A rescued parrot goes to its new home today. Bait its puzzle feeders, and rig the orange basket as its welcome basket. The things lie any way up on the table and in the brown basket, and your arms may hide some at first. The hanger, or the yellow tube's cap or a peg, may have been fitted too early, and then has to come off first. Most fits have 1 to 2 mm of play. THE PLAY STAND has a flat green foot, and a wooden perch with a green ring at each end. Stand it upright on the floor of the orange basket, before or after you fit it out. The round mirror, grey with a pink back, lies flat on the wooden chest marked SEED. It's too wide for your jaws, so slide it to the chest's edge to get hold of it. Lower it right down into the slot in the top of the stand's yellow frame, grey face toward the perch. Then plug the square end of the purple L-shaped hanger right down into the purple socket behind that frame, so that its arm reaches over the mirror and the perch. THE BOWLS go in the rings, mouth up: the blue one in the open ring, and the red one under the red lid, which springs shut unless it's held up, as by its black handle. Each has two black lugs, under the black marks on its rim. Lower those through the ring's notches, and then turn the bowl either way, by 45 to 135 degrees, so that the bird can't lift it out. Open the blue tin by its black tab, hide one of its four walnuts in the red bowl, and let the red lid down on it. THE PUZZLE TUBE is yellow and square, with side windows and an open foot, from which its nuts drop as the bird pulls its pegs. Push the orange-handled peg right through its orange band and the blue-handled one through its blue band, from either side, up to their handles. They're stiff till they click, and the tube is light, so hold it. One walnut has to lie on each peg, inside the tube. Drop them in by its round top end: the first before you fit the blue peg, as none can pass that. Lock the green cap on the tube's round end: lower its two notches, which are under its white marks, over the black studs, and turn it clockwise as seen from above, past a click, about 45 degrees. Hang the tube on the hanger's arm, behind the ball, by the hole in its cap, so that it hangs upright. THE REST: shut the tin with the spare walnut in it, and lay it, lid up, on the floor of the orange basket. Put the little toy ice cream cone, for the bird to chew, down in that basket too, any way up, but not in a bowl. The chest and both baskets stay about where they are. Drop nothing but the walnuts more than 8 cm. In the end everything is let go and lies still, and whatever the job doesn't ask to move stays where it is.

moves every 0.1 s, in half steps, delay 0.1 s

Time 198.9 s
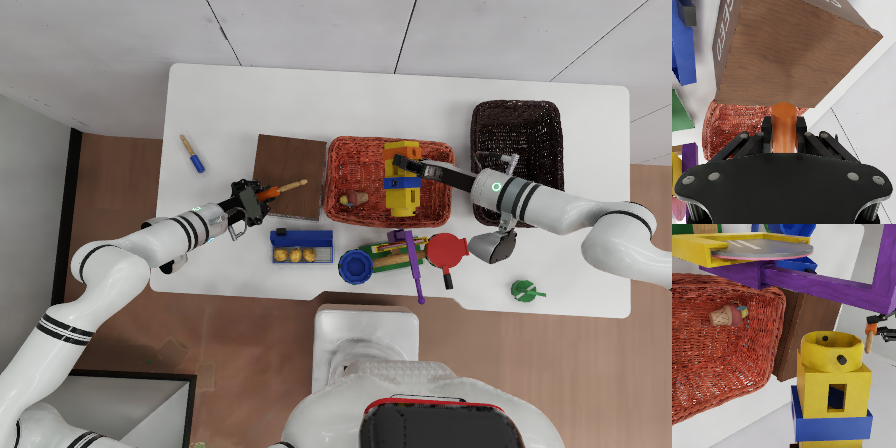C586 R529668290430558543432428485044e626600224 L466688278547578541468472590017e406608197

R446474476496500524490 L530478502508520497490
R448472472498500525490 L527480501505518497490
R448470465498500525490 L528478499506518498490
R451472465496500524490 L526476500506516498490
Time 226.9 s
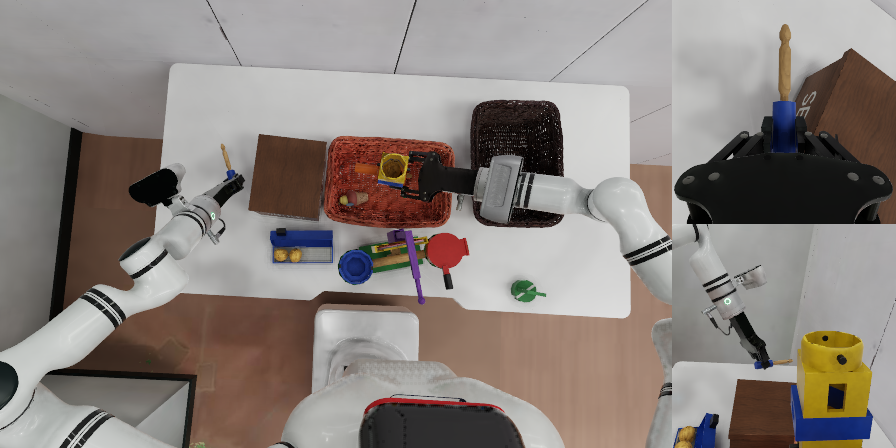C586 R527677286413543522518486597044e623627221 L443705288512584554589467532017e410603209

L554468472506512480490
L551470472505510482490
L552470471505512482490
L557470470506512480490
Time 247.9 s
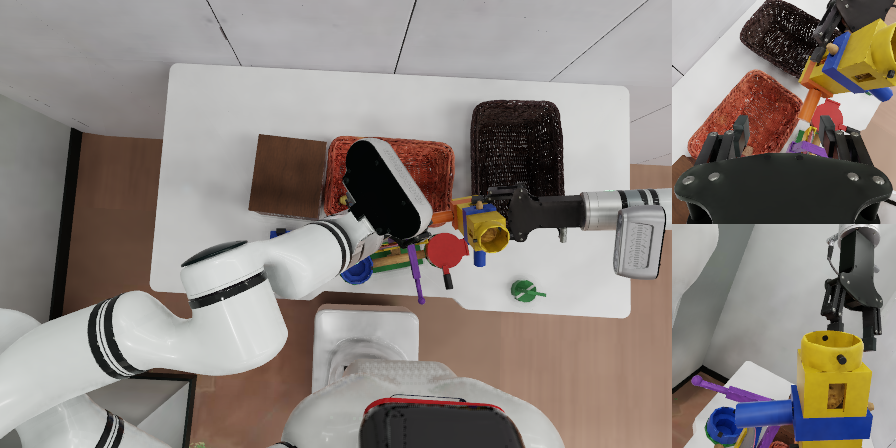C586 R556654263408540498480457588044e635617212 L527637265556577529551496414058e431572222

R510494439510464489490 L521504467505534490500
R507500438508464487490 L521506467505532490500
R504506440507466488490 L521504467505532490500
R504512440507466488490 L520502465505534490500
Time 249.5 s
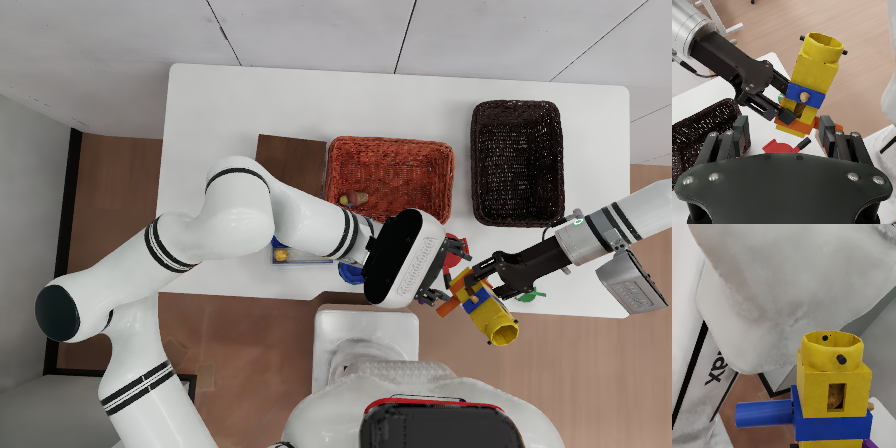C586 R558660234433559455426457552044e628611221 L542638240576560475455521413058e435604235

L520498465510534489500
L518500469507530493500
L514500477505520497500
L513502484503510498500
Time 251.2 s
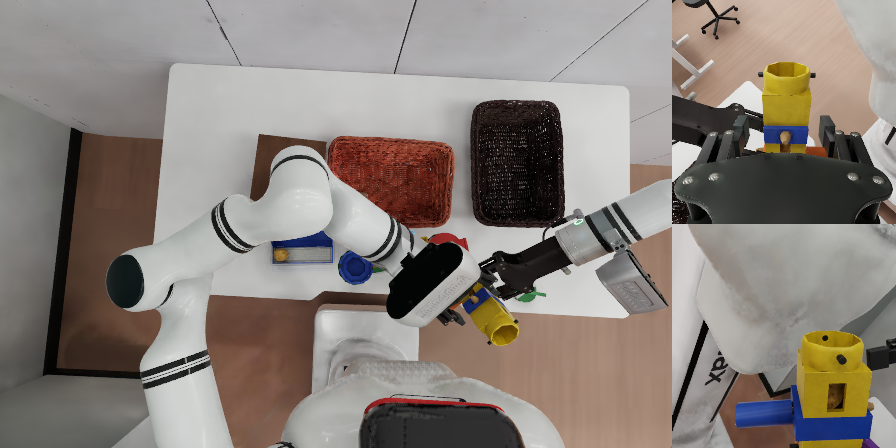C586 R558660234433559455426457552044e628611221 L551642229571557459435531431058e448611241

L523516485
L520514487
L517512489
L511506491
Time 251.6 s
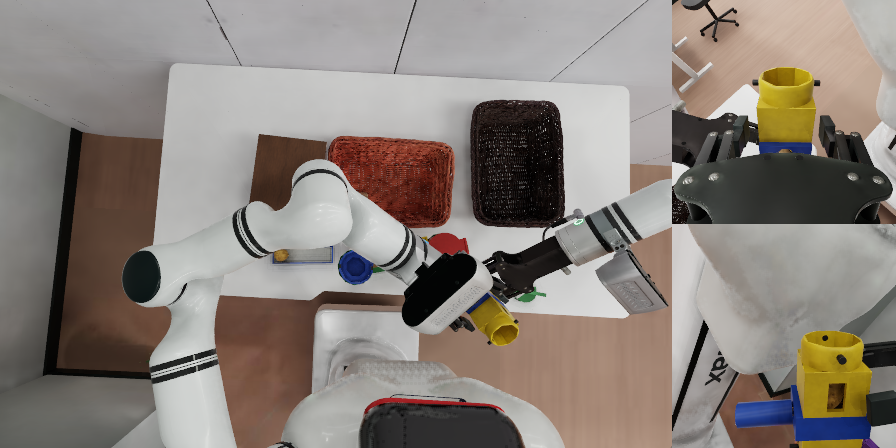C586 R558660234433559455426457552044e629611221 L555645227571557458435531431058e450614241

L510506493
L510506493
L512508492
L512508492
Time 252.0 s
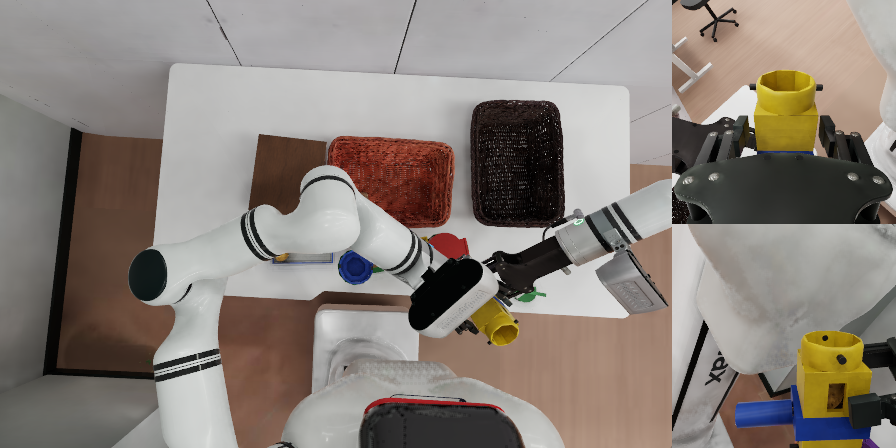C586 R558660234433559455426457552044e629611221 L557647225571556458435531431058e451614241

L509506492
L504502495
hold
hold
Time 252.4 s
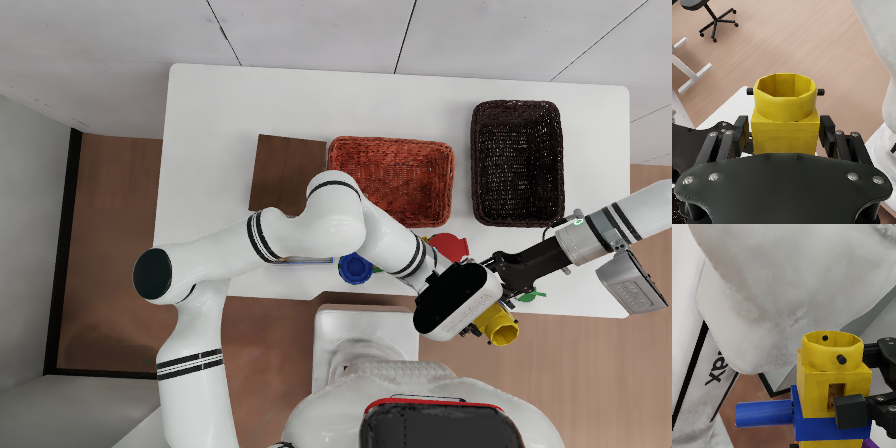C586 R558660234433559455426457552044e629611221 L559648224571556458434531431058e452615242

hold
L502500499502500499460
L502500499502500499460
L500500500500500500460
L501500502500500500460
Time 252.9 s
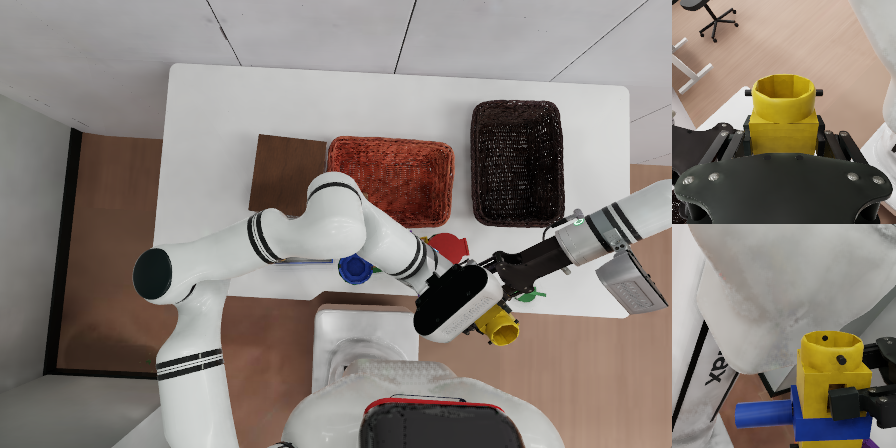C586 R558660234433559455426457552044e629611221 L559648224571557458434532432044e452615242

L501500502500500500460
L500500500500500500460
hold
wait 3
R500500500500500500516
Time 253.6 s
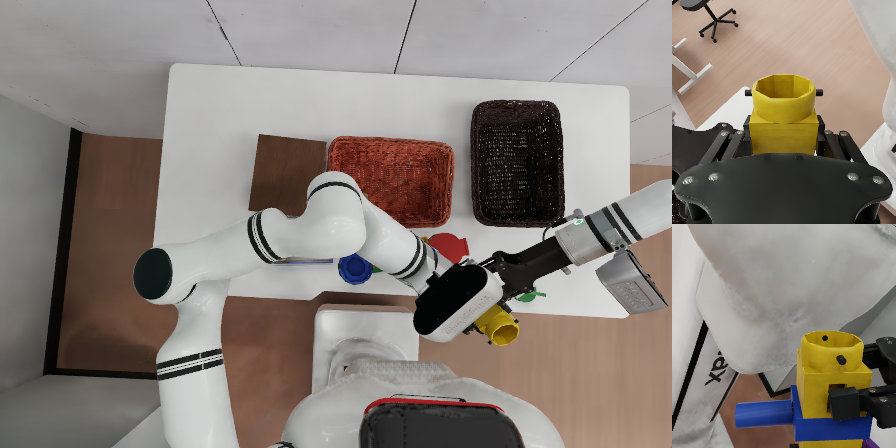C586 R558661234433559455426457552044e629611221 L559648224571557458434532432044e452615242

R500500500500500500516
R500500500500500500514
hold
hold
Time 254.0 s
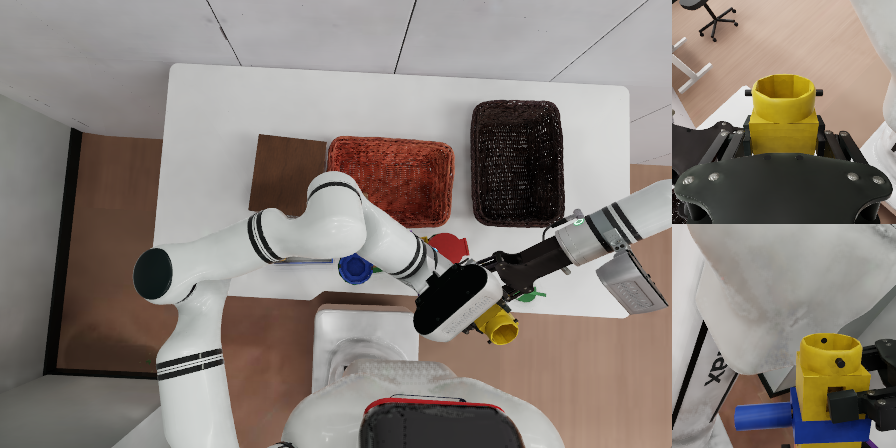C586 R558660234433559455426457552058e628611221 L559648224571557458434532432044e452615242

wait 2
R508492505
R513482508
R524468515
R534458519502498499500
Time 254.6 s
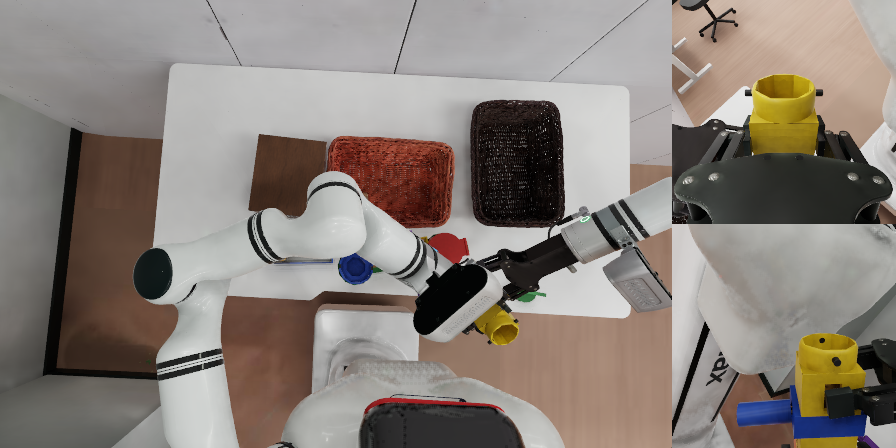C586 R560658235433559455426457553058e628609221 L559648224571557458434532432044e452615242

R550478518507498493500
R561500513513496487500
R564528503512496482500
R561542498511494483500
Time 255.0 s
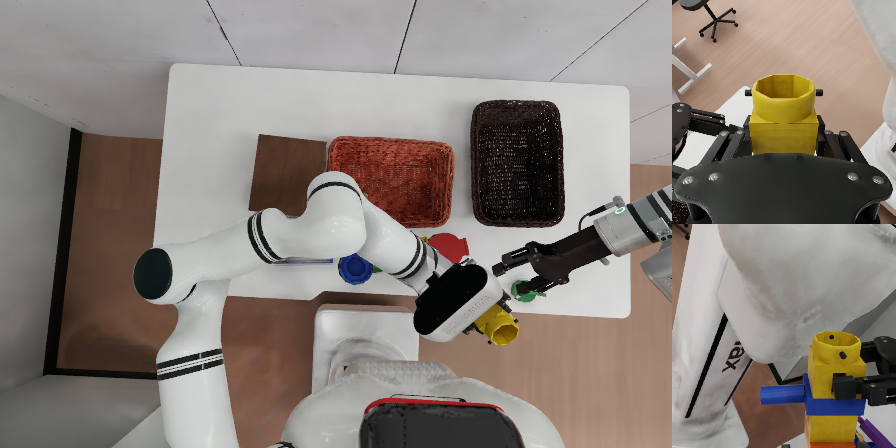C586 R570656238438566457423459548058e628605222 L559648224571557458434532432044e452615242

R553544497509496485500
R548548497508496483500e513488487
R549554494508494483500e511490488
R547552495509494485500
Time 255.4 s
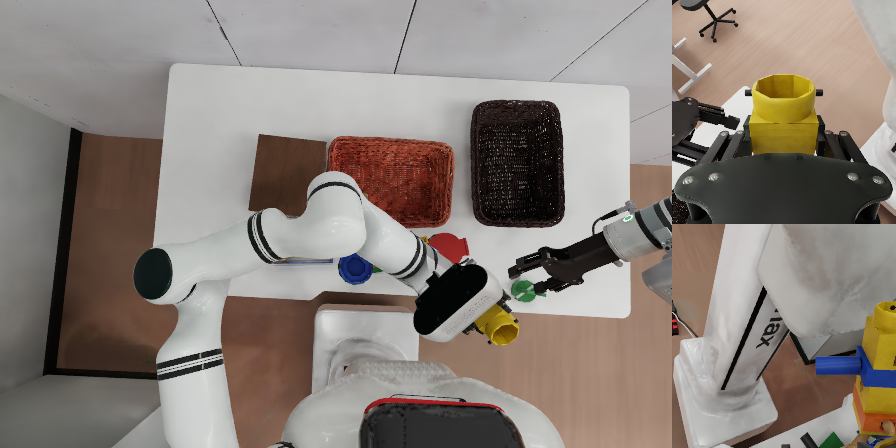C586 R581665237448575459416465542058e631603219 L559648224571557458434532432044e452615242

R546554494506494484500
R546558494505492482500
R543556493505492485500
R539558491505492485500
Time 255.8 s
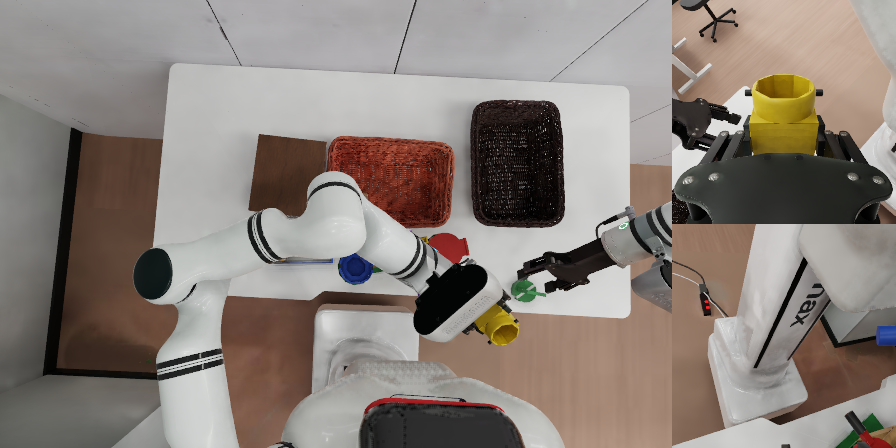C586 R590676236460582460410473536058e633604217 L559648224571557458434532432044e452615242

R541560490505492485500
R539558491505492485500
R542558492505492485500
R542560492505490485500
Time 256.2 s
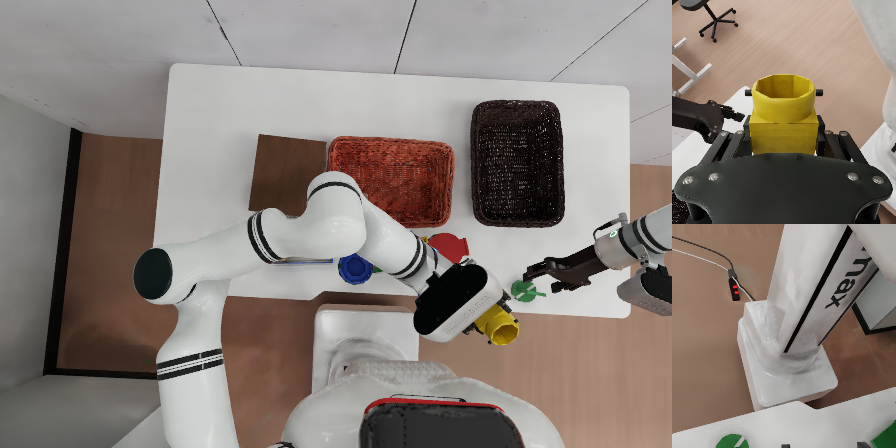C586 R598687234470587461407481531058e634605216 L559648224571557458434532432044e452615242

R539558491505490485500
R539556491505490485500
R538554492506492487500
R533546493505492490500
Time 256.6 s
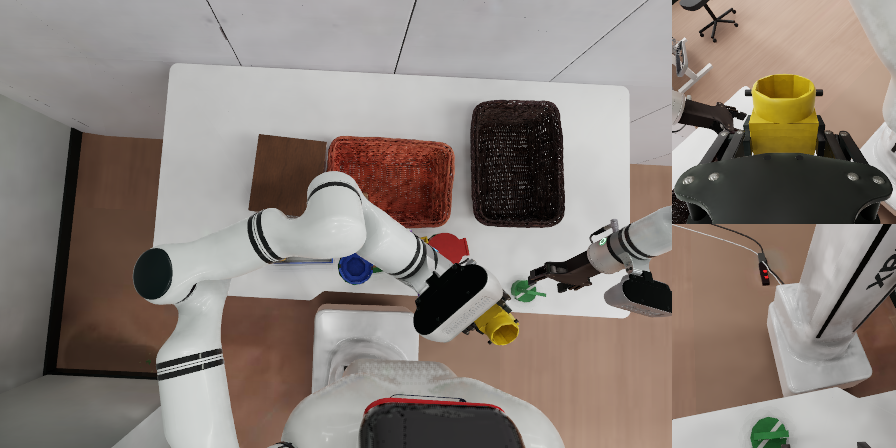C586 R607699233484592463403492523058e634608215 L559648224571557458434532432044e452615242

R522534493503494493500
R516528495501496494500
R511526495502498496500
R508524495502498496500
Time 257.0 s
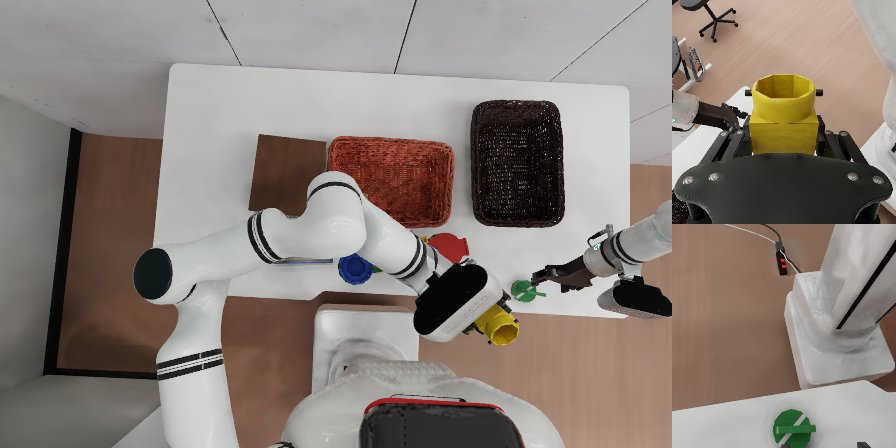C586 R612706232490593465402497519058e635611213 L559648224571557458434532432044e452615242

R507520493
R506518494501498497500
R504516495
R502516496502498499500
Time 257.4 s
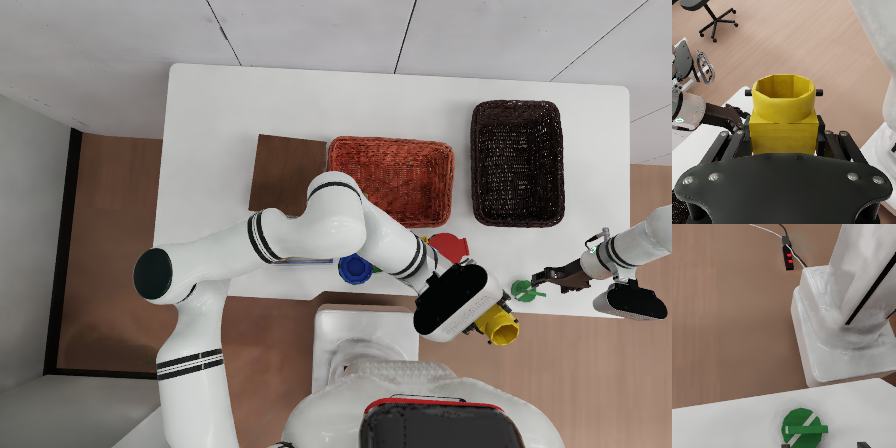C586 R614710231493594466402499518058e635612213 L559648224571557458434532432044e452615242

R505516497
R505512497501498497500
R502506496
hold
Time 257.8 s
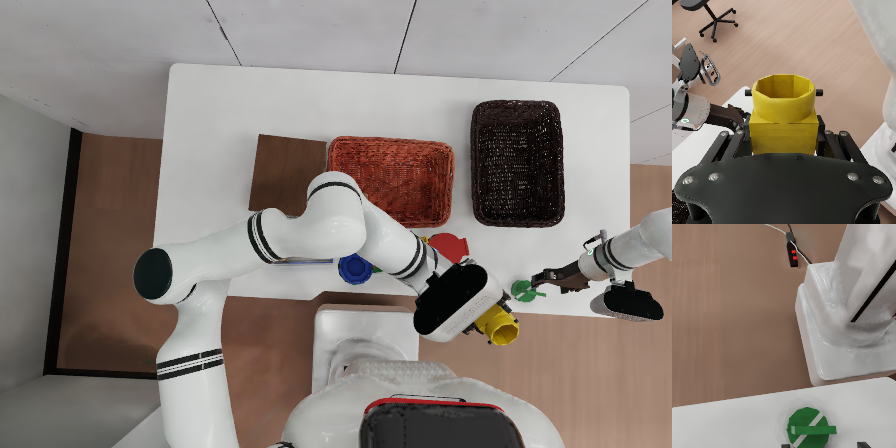C586 R615712230494594466401500517058e636613212 L559648224571557458434532432044e452615242

hold
hold
hold
R498524494
R498542487500502500500
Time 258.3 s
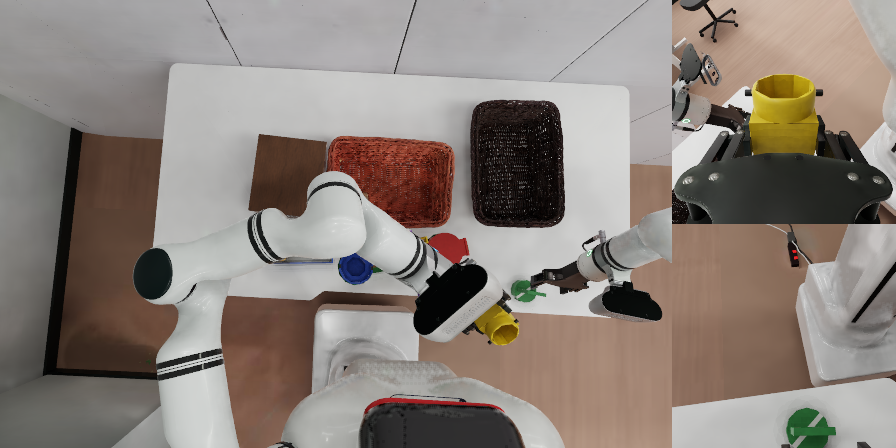C586 R615713230495594467401500517058e636613212 L559648224571557458434532432044e452615242

R496544483
R496536486
R495530489499502503500
R496524491
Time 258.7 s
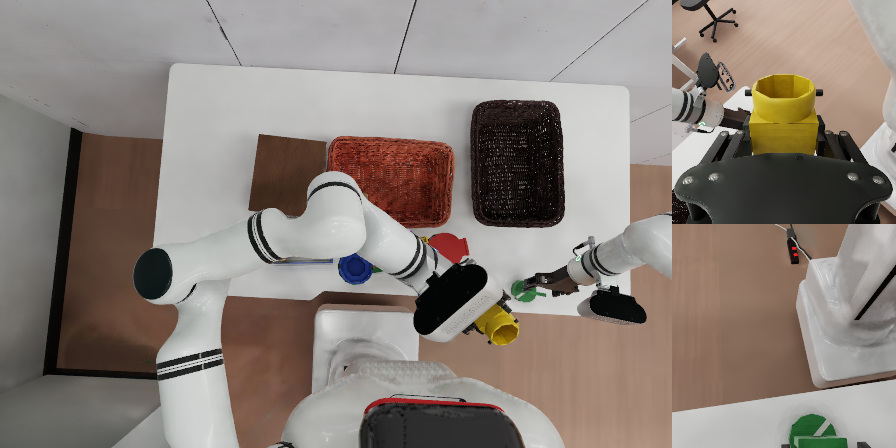C586 R615720227494594467402500518058e635617211 L559648224571557458434532432044e452615242

R497516492
R497514495
R497514495
R498516494
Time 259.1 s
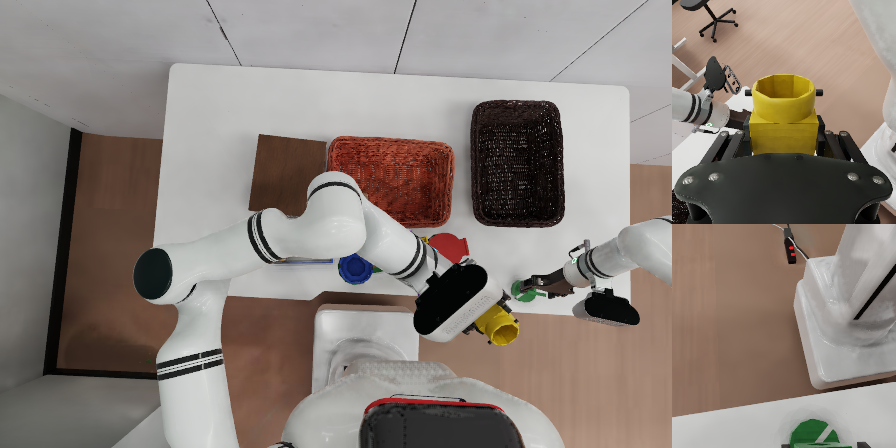C586 R615724226493594466402500518058e635619210 L559648224571557458434532432044e452615242

R498514494
R497514495
R498508497
R499504498
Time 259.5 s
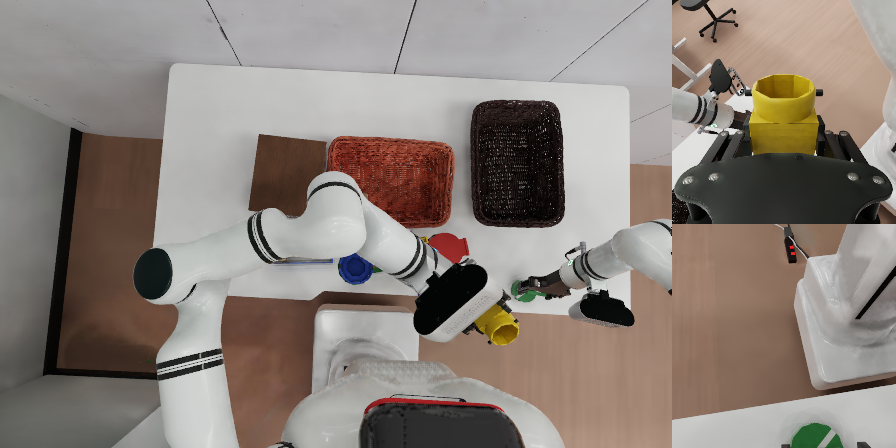C586 R614726225493594466402500518058e635621210 L559648224571557458434532432044e452615242

hold
hold
R498500501500500500460
R498500501500500500460
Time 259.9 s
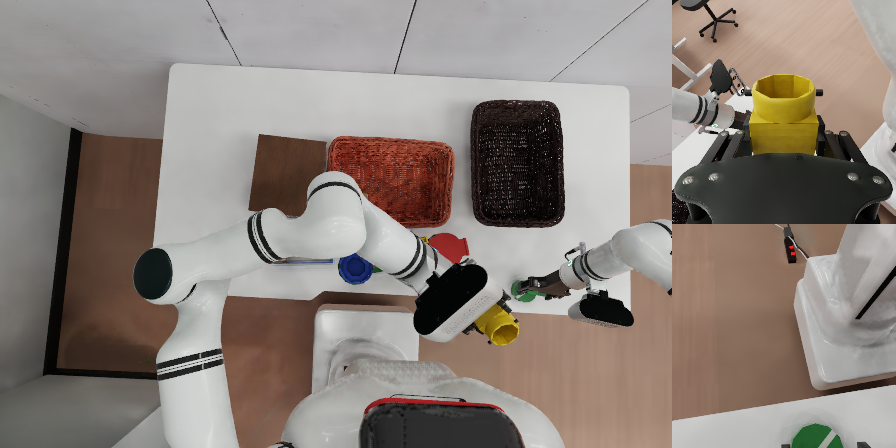C586 R614726225493594466402500518052e635621210 L559648224571557458434532432044e452615242

R500500500500500500460
R500500500500500500460
R500500500500500500460
R500500500500500500460
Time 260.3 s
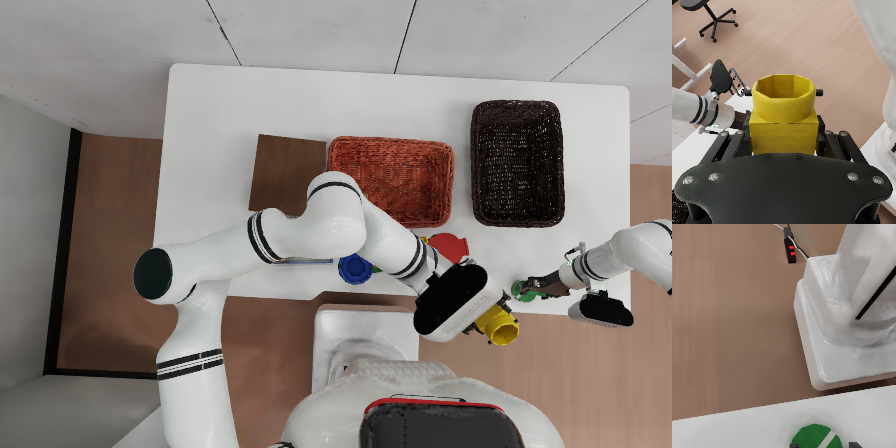C586 R614726225493594466402499518044e635621210 L559648224571557458434532432044e452615241

R500490500 L504500509499492498490
R500480500 L505500518497486495490
R498454501 L507504533494476494490
R498436504500504500490 L508506542493468493490
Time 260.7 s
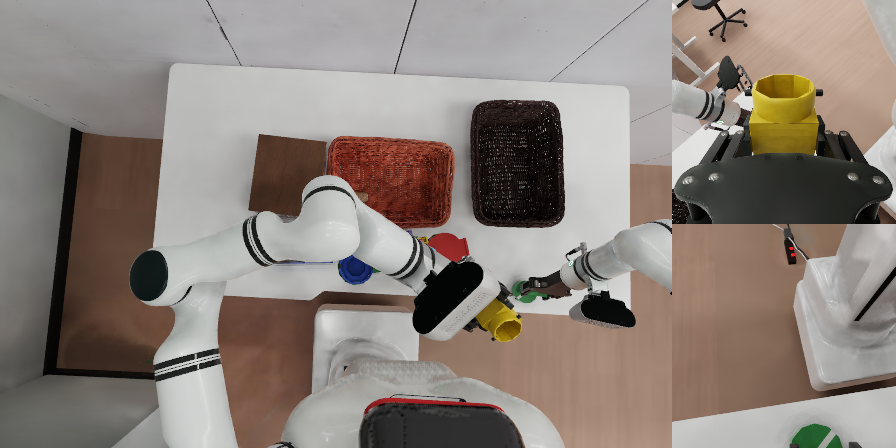C586 R614724225493594466402499518044e636619210 L560647226575554462440532427044e450617240

R491428508500512500490 L507504543495468492490
R487426509500520500490 L504504543493470493490
R488446508501514502490 L502504532495480496490
R487448509499516503490 L501506531497480495490
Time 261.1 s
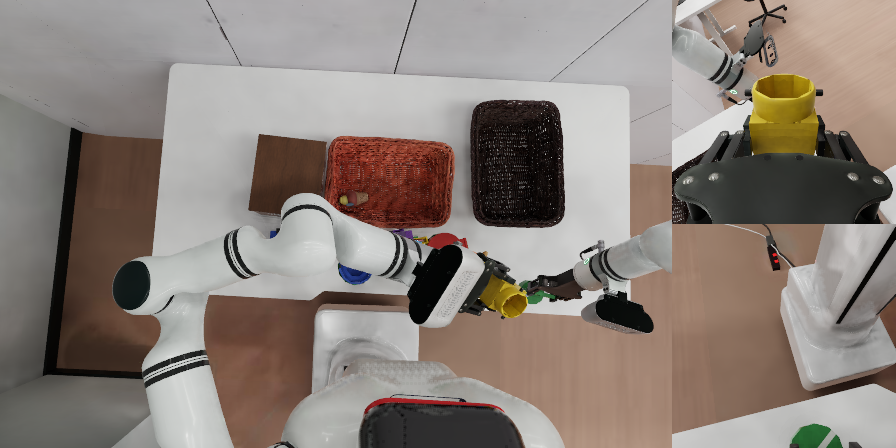C586 R611711226489594467404499527044e638612209 L562648234584548476458531415044e443620237

R479438511499524503490 L502504532497476495490
R478442514499522503490 L501504531497478495490
R481442515498522501490 L499502532497480495490e483516485
R478436517498526501490 L499504534496478493490
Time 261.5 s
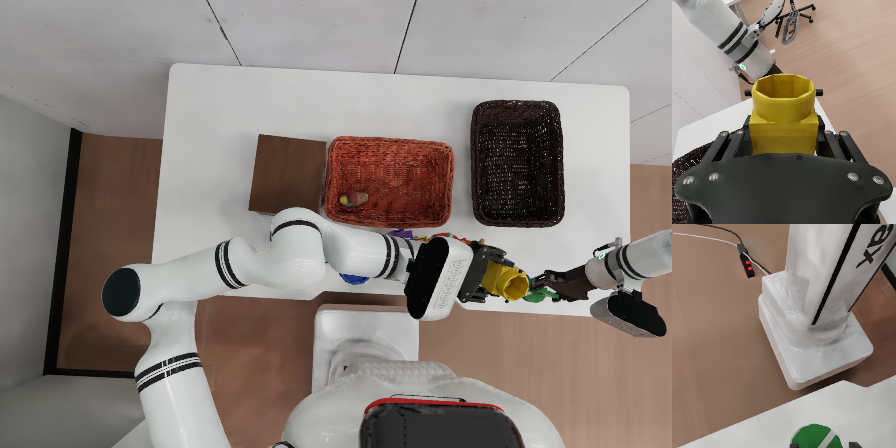C586 R607700228483593468409497542044e639606208 L562648240589545488472530409044e439622235

R479436519501522502490 L500504533496478493490
R480436518501522502490 L501504531497478495490
R478432521498524501490 L497504533497478495490
R478434521498522501490 L496502534497480495490
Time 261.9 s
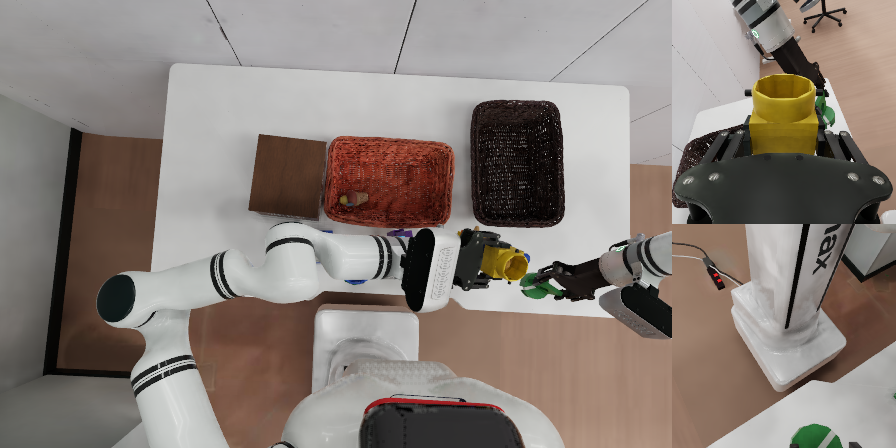C586 R602688232476593471418497557044e639600207 L563649247591541500489527404044e436624232

R478434524501522502490 L494504535497478495490
R478432524501524502490 L496504534498478494490
R479432526500524500490 L495504532499478496490
R479432526498522501490 L495504532497478495490
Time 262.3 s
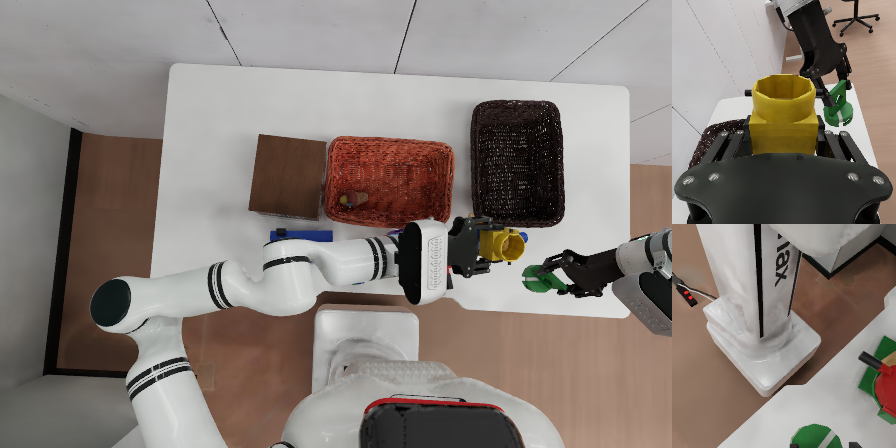C586 R597675237471592475430497571044e638594208 L562649254592538514505523403044e434626230

R477432527499522503490 L496502531498480494490
R475432528501524502490 L495504532498480494490
R474432529500524500490 L494504530497478495490
R474432529500522500490 L493504529496478493490
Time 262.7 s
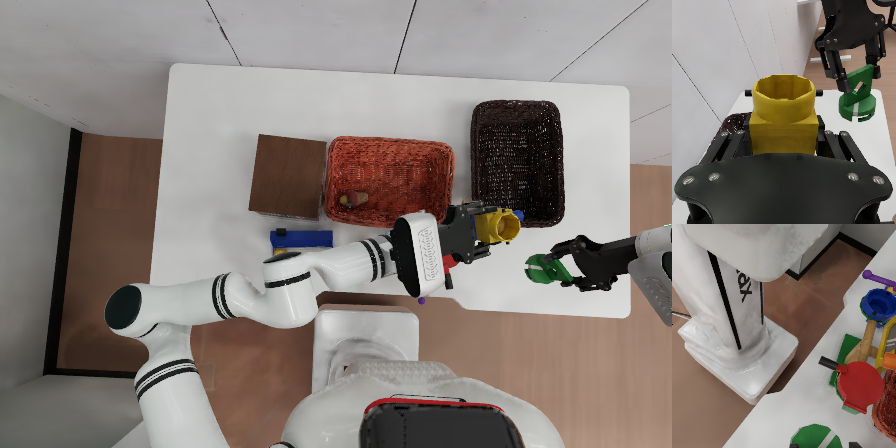C586 R593662242466592480444497582044e636588209 L560650261590535527521520404044e435633227

R474434529501522502490 L493504529496480493490
R472436530499522503490 L491506530496478493490
R471436533499524503490e479484519 L492504532496476493490
R469440530498522501490 L493504529496478493490e524540477
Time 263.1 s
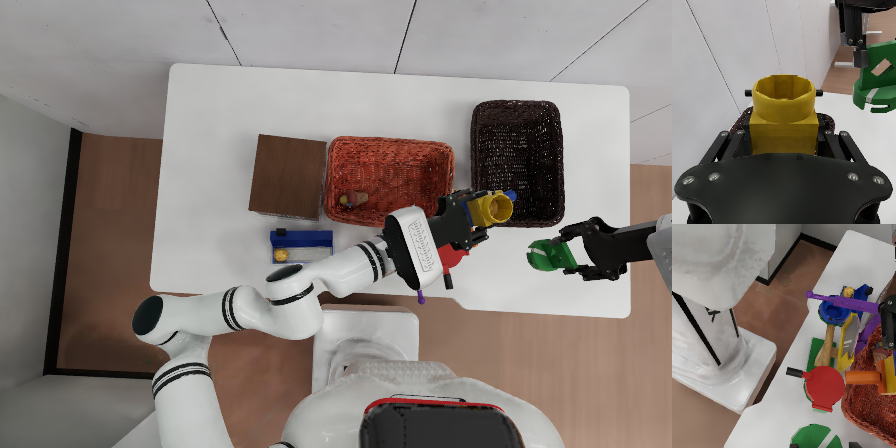C586 R587650249462591486459498591044e633584211 L558651267586532540537516408044e438643222

R468444531498520501490 L491504530496478493490e524534477
R464444533499522503490 L486506530497478495490
R465448530499522503490 L489504527496480493490
R463450531499522503490 L495500515497488495490
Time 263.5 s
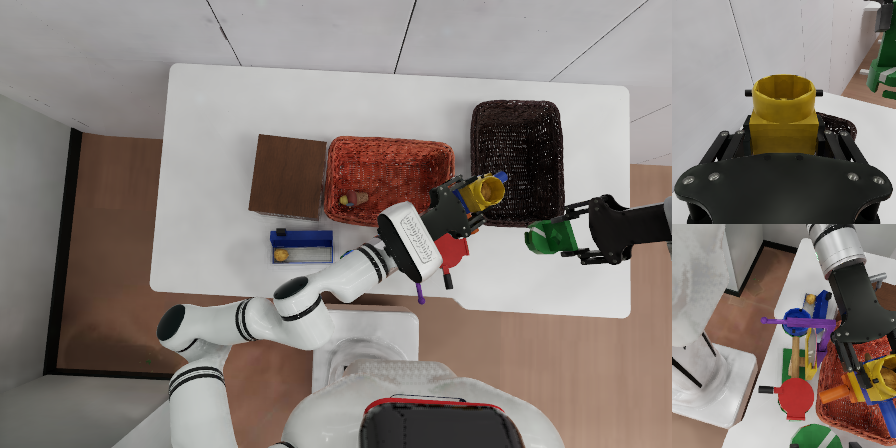C586 R581639256459591492476498597044e628580215 L556652273580530552551512415044e443650217

R459450536498524504490
R463456531499520503490
R459462532499520503490
R455464537499524506490
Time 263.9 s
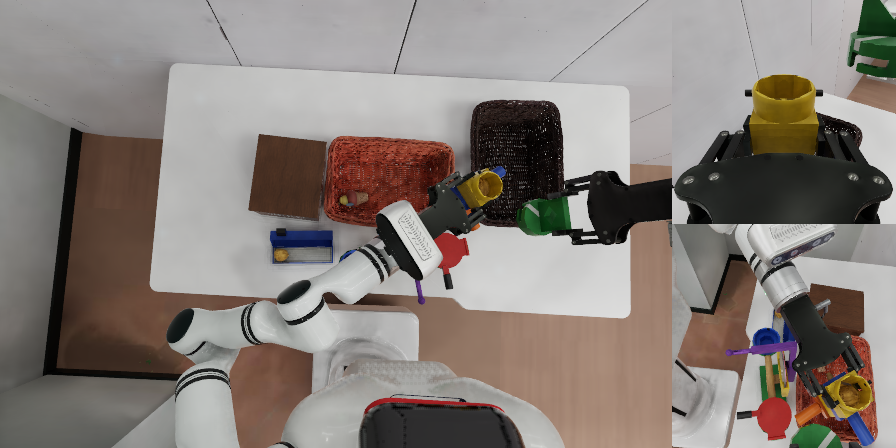C586 R574630263456590498494500600044e622577218 L556652275579530554554510417044e445653215

R459470532501520504490
R463478527501516504490
R466484525499516503490
R469488522499514503490
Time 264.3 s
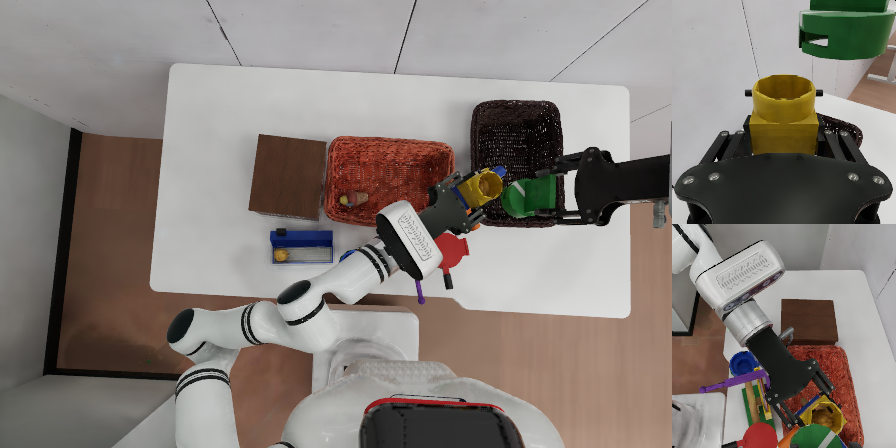C586 R567624269454589504509501600044e618575221 L556652275578529555554510417044e445653215

R474490519499512503490
R486496512499506503490
R488504508501504502490
R489508505
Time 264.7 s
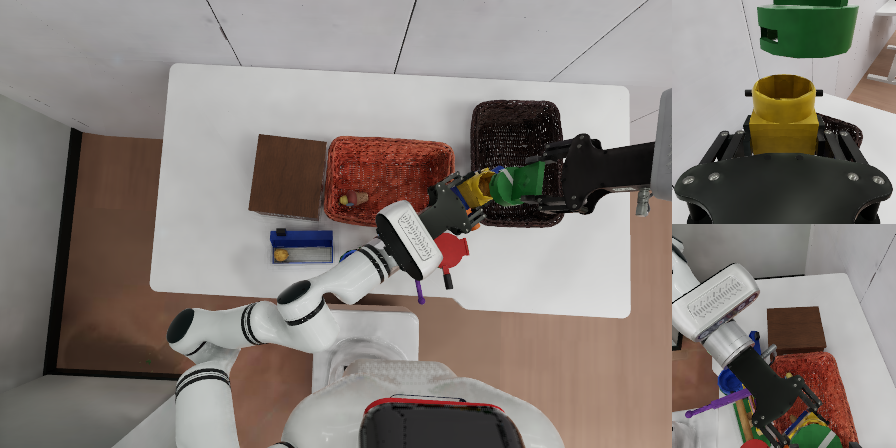C586 R563623272453588507516501599044e615574222 L556652275578529555554510417044e445653215

R489508505501504502490
R491508504
R491508504499504503490
R492508505
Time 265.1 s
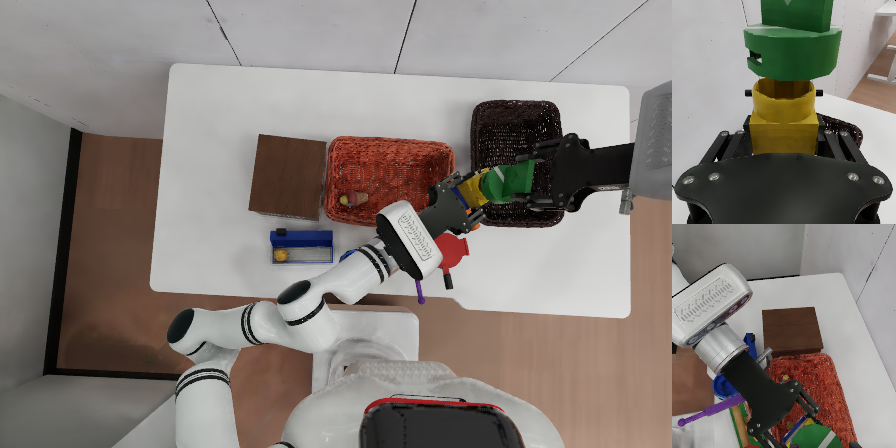C586 R560626273452588508519501598044e616575222 L556652275578529555554510417044e445653215

R492504503
R496502501
hold
hold
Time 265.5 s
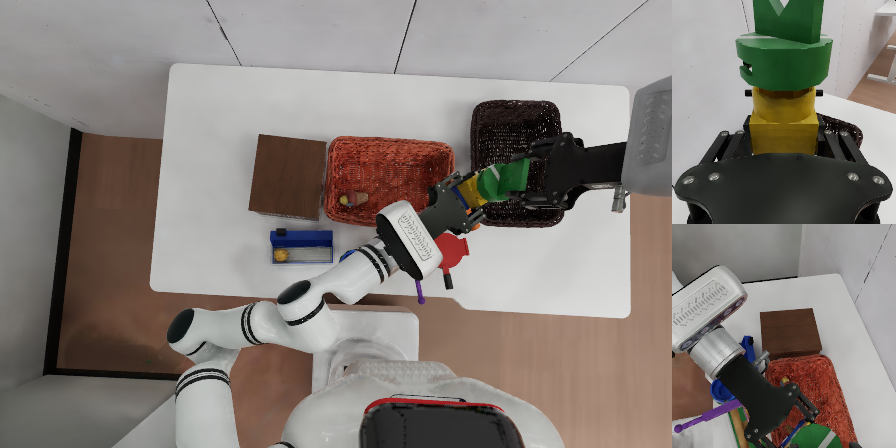C586 R559627274452587509520502598044e617576222 L556652275578529555554510417044e445653215

hold
R498502501
R498506501
R498512501
R498516501502500499490
R498516501
R500512500
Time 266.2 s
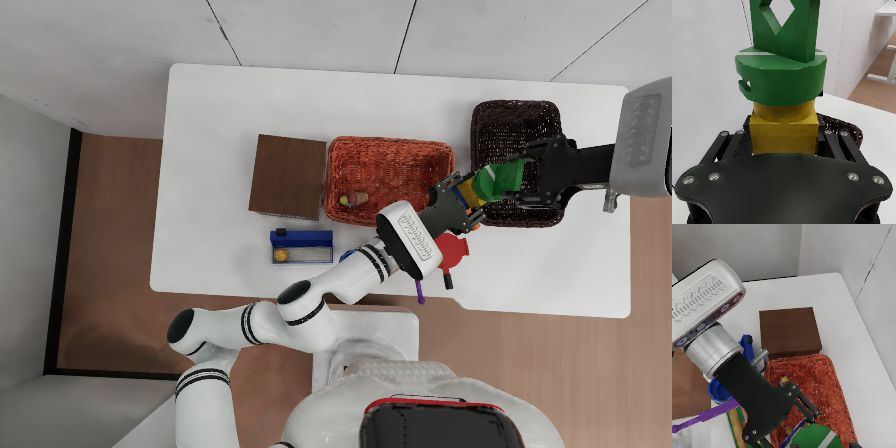C586 R559629274452587509520501598044e617577222 L556652275578529555554510417044e445653215

R500512500
R498512501
R498512501
R497512499
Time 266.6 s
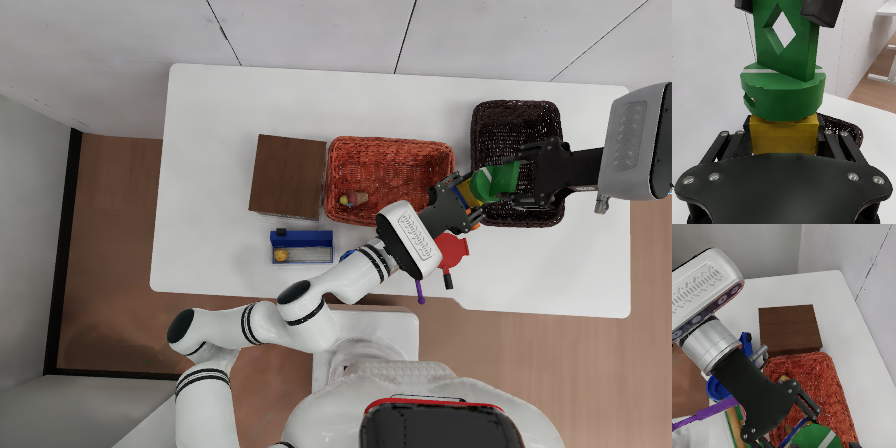C586 R559632274452587509520501598044e618578222 L556652275578530555554510417044e445653215

R499506498
R500502500
hold
hold
